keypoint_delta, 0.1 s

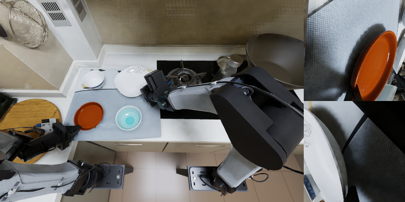R -40 526 329, -43 73 53, 46 68 -56, 0. L -341 535 153, 38 68 63, 34 -74 59, 3. Camera 554, -1 88 48, 100 1 0

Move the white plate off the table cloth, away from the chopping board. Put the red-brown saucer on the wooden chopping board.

R500487500500499500500499500 L500488501497504496500498501
